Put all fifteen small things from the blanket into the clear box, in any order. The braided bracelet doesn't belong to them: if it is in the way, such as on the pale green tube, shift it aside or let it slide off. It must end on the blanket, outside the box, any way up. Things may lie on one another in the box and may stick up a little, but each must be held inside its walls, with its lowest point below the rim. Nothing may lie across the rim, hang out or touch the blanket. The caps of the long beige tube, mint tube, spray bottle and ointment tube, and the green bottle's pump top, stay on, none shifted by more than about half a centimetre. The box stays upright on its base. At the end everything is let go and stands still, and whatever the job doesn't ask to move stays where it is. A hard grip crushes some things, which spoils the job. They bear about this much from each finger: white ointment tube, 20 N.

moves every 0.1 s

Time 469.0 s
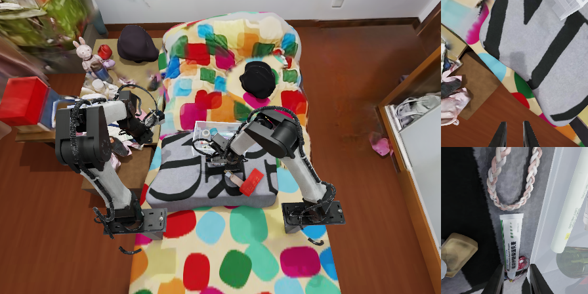C561 R510743366503595532496468595026 L424706371516598513567499426016

R499506501
R499506501
R499506501
R499505501
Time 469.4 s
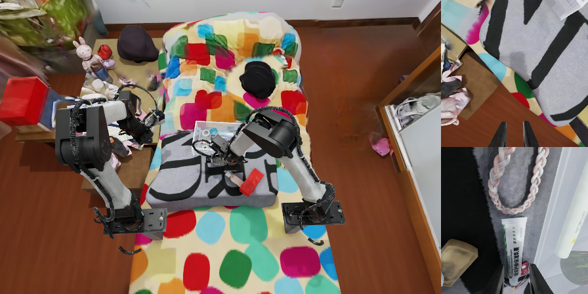C561 R510745366503595532497468595026 L424706371516598513567499426016

R500504500
hold
hold
hold
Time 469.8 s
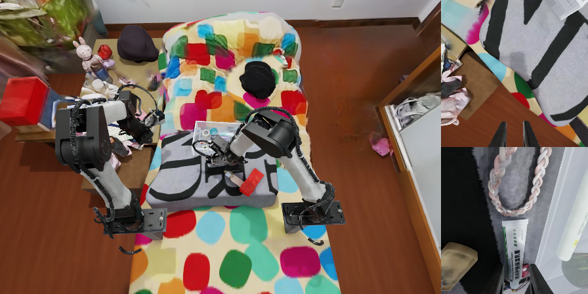C561 R510745366503595532497468595026 L424706371516598513567499426016

hold
R500503500500500500495
R500505500500500500495
R501505499500500500495
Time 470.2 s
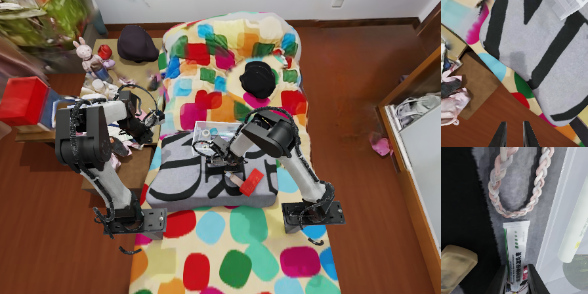C561 R510746366503595532497468595021 L424706371516598513567499426016

R500502500500500500495
R499500501500500500495
R500500500500500500495
R500500500500500500495
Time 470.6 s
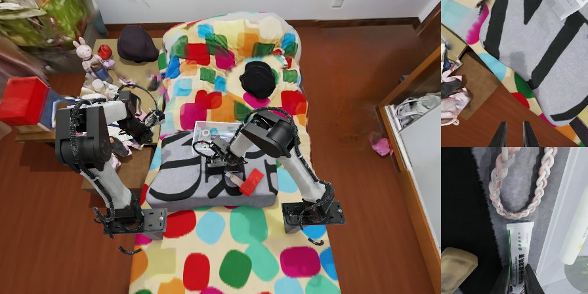C561 R510746366503595532497468595015 L424706371516598513567499426016

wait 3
R499490498
R497480495
R498459495
R498438497
